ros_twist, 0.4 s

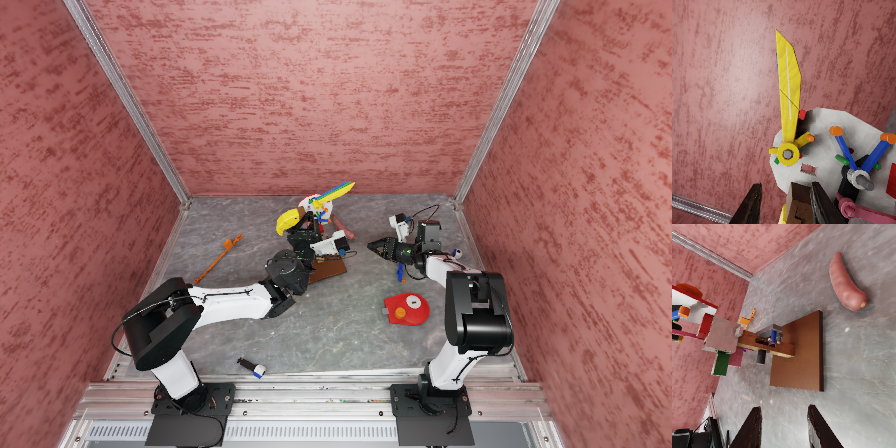R 396 -179 144, 44 81 -39, 32 -54 -78, 27. L 380 5 297, 97 -16 16, 11 -25 -96, 32. Camera -124 -60 889, 64 0 -77, 0 -100 0

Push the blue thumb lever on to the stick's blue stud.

right_twist: {linear: {x: -0.008, y: -0.088, z: -0.044}, angular: {x: -0.39, y: 0.39, z: -0.08}}
right_gripper: {position: 0.026}
left_twist: {linear: {x: -0.001, y: 0.000, z: -0.002}, angular: {x: 0.00, y: 0.00, z: 0.00}}
left_gripper: {position: 0.031}
